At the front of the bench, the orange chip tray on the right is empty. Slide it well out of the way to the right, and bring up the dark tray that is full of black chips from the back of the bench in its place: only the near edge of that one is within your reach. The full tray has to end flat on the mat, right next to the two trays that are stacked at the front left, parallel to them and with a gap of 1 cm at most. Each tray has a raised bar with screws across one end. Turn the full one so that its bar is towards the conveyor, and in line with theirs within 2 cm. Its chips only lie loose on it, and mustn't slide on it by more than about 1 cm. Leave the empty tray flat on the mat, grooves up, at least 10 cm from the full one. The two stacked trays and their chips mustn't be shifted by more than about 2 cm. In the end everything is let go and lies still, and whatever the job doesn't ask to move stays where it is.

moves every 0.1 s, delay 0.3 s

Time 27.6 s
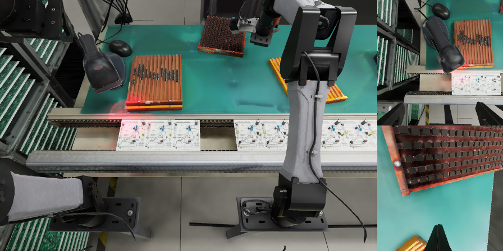C558 R564628421507588547525453585000 L430566339499587549600501501092

R472510481491493510500
R484507485493496508500
R493505489495498506500
R496504493497499504500
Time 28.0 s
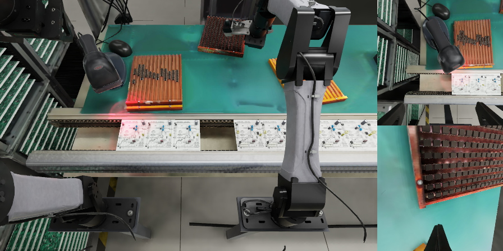C558 R555630418499591542521459589000 L430566339499587549600501501092

R499503496
R500502498
R501502498
hold
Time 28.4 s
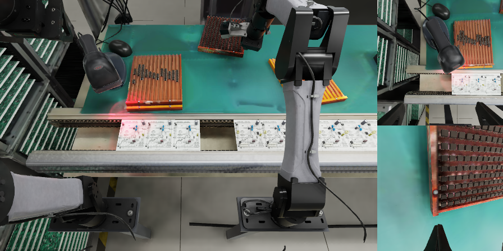C558 R552631416493592538521464591000 L430566339499587549600501501092

hold
R502497502
R501496502
R501497502
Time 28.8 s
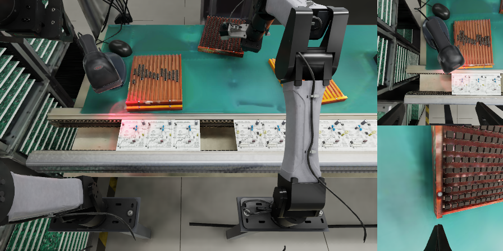C558 R552632415493593537521465592000 L430566339499587549600501501092

R501497502
R501497502
R501497502501501499526
R501499503501500499526
R502501503501501499518
R502504504500501499500
R502508505
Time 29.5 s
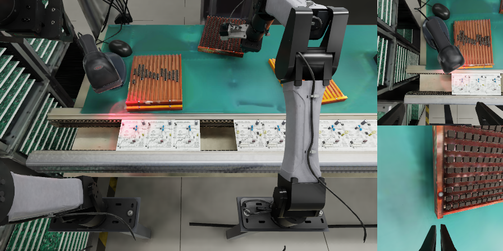C558 R552632415493593537521466592025 L430566339499587549600501501092

R502512506500500500500
R502512506
R501514507
R501514508500500500500
R501514509
R501514510
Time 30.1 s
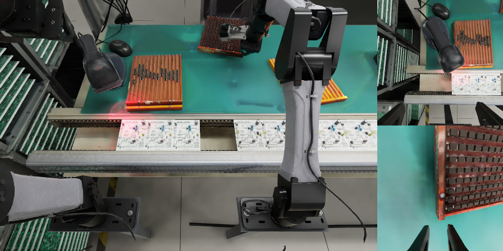C558 R552634415493593535521467592025 L430566339499587549600501501092

R501512510
R501508511501500500500
R501507510
R501507508
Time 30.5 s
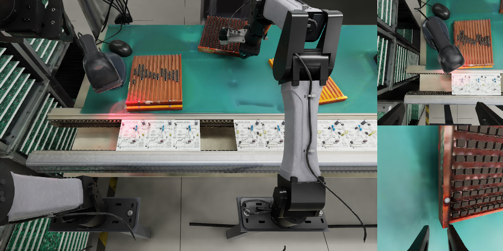C558 R552637415493594534521468593025 L430566339499587549600501501092

R501507503
R502506503
R501505503
R501505503
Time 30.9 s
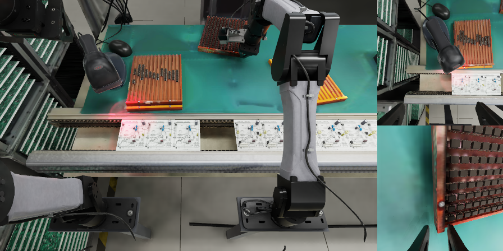C558 R552638417493593535521467592025 L430566339499587549600501501092

R501505502
R501504500
R501503499
R501503499
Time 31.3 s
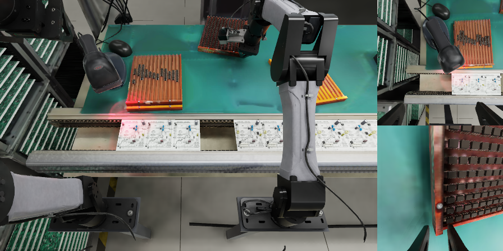C558 R552639418493593536521466592025 L430566339499587549600501501092

R501502499
R501502498
R501501498
hold
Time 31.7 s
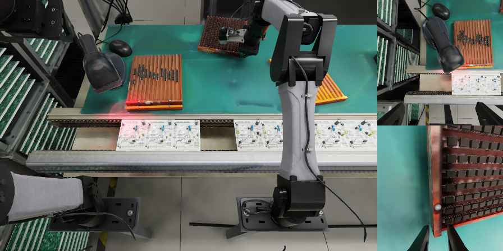C558 R552639418493593536520466592025 L430566339499587549600501501092

hold
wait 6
R499501499
R498501499
R498501499
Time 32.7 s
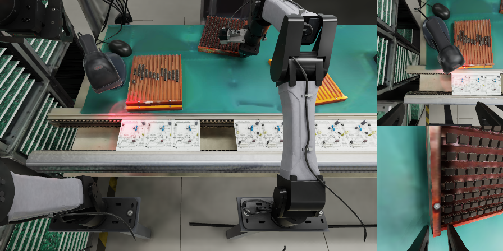C558 R553639418493593536521466592025 L430566339499587549600501501092

R498501499500500500474
R498501499500500500474
R500500500500500500486
R500500500500500500489
R500500500500500500489
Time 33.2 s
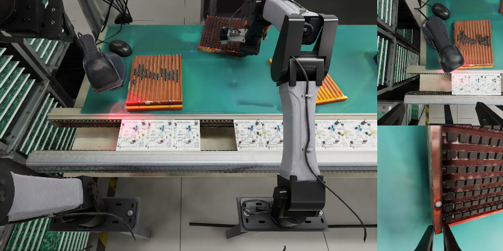C558 R553639418493593536521466592012 L430566339499587549600501501092

R500500500500500500489
R500498500
R499496500500499499490
R499492499501498499490
R499488500501497498490
R498487499501497498490
R499485499502497497490
R499485499502497497490
R498484499502496497490
R499483499502496497490
R499482499502496497490
R499480499502496496490
R499479499502496496490
R499478498502495496490
R500477498502495496490
R500476498502495495490
R500476498502495495490
R500475498502495495490
R501474498502495495490
R501474498502495495490
R501475498502495495490
R501475498502495495490
R501474498502495495490
R500475498502495496490
R500476500503497497490
R499477503505498498490
R498478506505499499490
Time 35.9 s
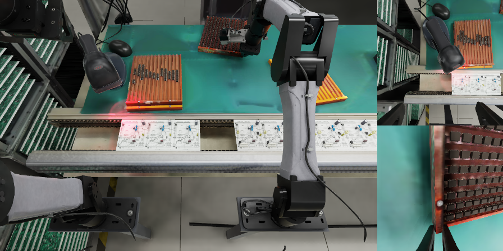C558 R553638416494594533517468593012 L430566339499587549600501501092

R496482509506501501490
R495486512507502502490
R495488513507502503490
R495488513507502503490
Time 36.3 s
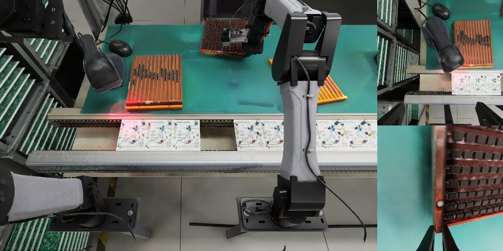C558 R555636414497595530513470595012 L430566339499587549600501501092

R495489513507502503490
R495489513507502503490
R496489512507502503490
R496489512507501503490
R497490512507501503490
R498492512506501503490
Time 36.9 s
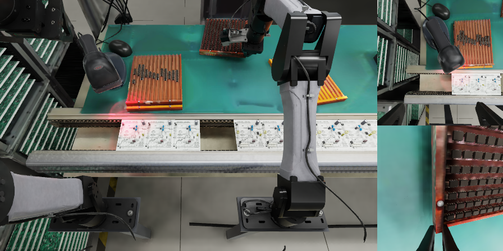C558 R554636414498595531513470594012 L430566339499587549600501501092

R500496511505501502490
R503500508503502501490
R504501506503502500490
R505502505
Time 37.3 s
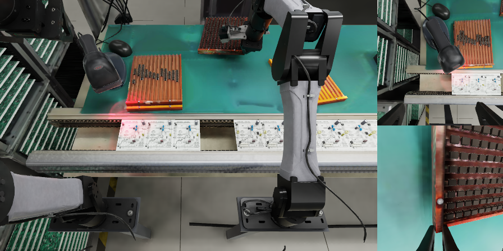C558 R552633415495594534513467594012 L430566339499587549600501501092

R505502504
R505501503
R504501502
R503502501
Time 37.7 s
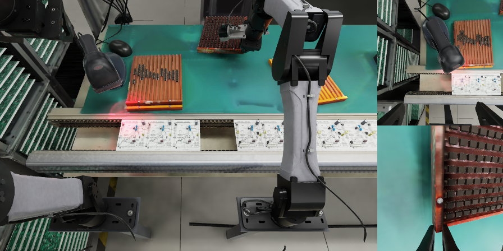C558 R552633416494593536514465593012 L430566339499587549600501501092

R502502500
R502502500
R503502499
R503502499
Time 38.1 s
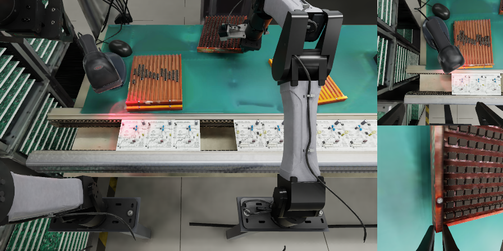C558 R552633417494593537514465592012 L430566339499587549600501501092

R503502499
R502502498
R502502498
R501502498
R501502498
R501501498
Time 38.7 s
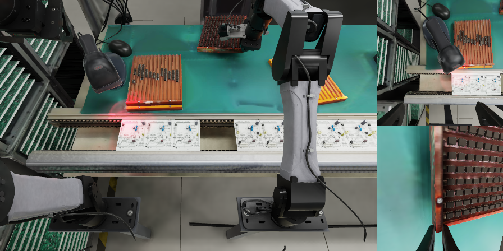C558 R552633417494593537515464592012 L430566339499587549600501501092

R501502497
R501501497
R500501495
R500501493498499500490
R499501489498498500490
R499501485498497500490
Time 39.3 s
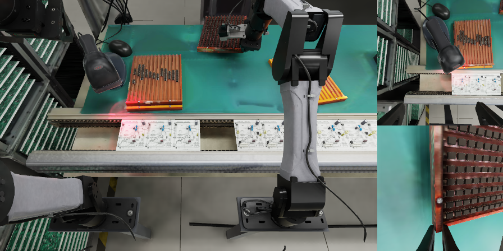C558 R552633417494593537515464592012 L430566339499587549600501501092

R497500480498495500490
R495500476498494500490
R493501472498492501490
R491502469498491501490
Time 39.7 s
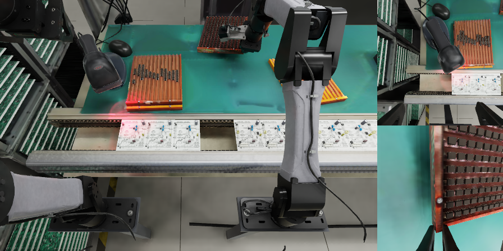C558 R552633415495592539516463591012 L430566339499587549600501501092

R490503467497490502490
R488504467497489502490
R487505467497489503490
R487507468496489504490
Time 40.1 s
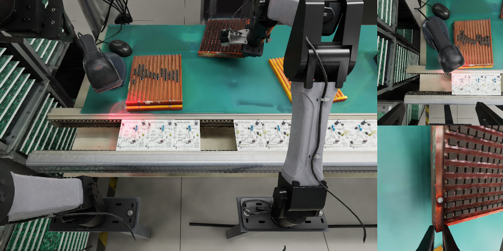C558 R552631407495591540514461591012 L430566339499587549600501501092

R487507474496489504490
R486507477495489504490
R485508478495489505490
R485508478495490505490
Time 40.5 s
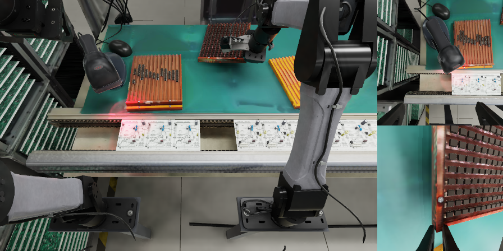C558 R552631400494591541511459591012 L430566339499587549600501501092

R485508479495490505490
R484508479495490505490
R484509480494490505490
R484509480494490505490
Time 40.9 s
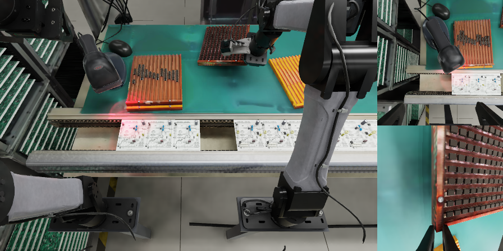C558 R552630397494590542509458591012 L430566339499587549600501501092

R484509481494490505490
R483510481494490505490
R484510483494491505490
R484510484493491505490
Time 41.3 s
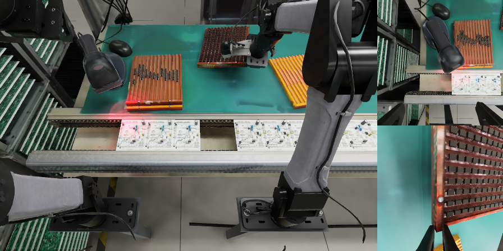C558 R552630395493590543507458590012 L430566339499587549600501501092

R484510486493492505490
R484510486493492505490
R484510486493492505490
R484510486493492505490
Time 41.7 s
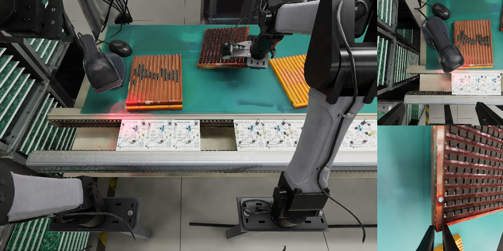C558 R551630394493590543507457590012 L430566339499587549600501501092

R485510486493492505490
R485510486493492505490
R487510487494493505490
R489509488494495504490
R493509490495497502490
R496508492496499501490
R498507493496500500490
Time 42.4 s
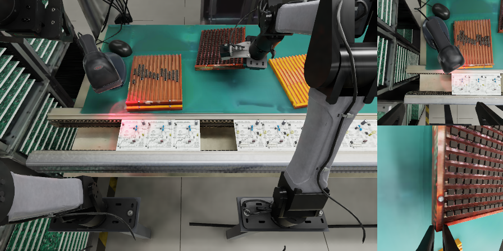C558 R549630393487590541503459591012 L430566339499587549600501501092

R500507494497501500490
R501507495497501499490
R501507495497501499490
R501506496497501499490
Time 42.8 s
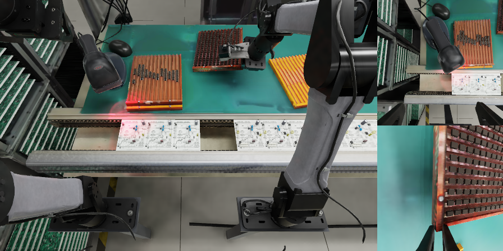C558 R547630392485590540502460592012 L430566339499587549600501501092

R502506496497501499490
R501506496497501499490
R501506496497501499490
R502506496
R502505497
R502505498
R502505498
R503505498
R503504498
R503504498
R503504498
R503504498
R502504498
R502504498
R502504499
R502503499
R502502499
R502501499
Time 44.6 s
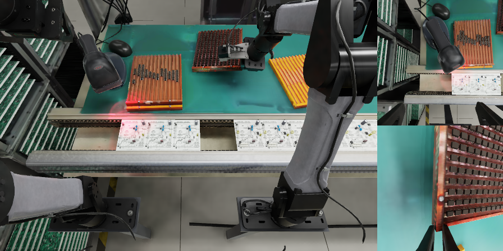C558 R547631391485591539502461592012 L430566339499587549600501501092

hold
hold
hold
hold
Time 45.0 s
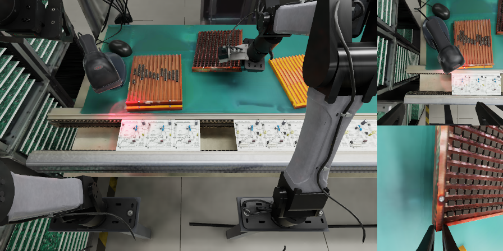C558 R547632391485591538502462592012 L430566339499587549600501501092

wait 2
R501500501
R501501501500501500490
R501502501
R501505501500503501490
R501507501499504501490
R501510501499505502490
R501512502498506502490
R501510502499505502490
R501510503499505502490
R501509503500505502490
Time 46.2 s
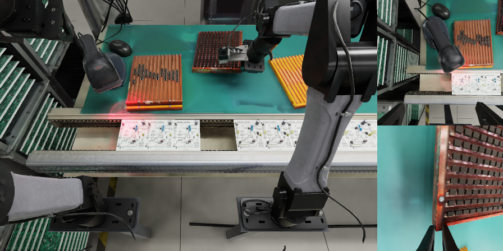C558 R547633391486592536504464593012 L430566339499587549600501501092

R501509503500506502490
R501508503500506502490
R501507503501505502490
R500506503501505502490
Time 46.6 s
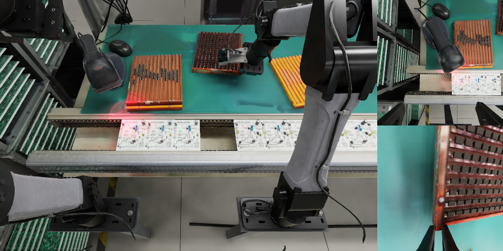C558 R548636390486593535506466594011 L430566339499587549600501501092

R500505503501504502490
R500504503501504502490
R500503504501504502490
R500503504501504502490
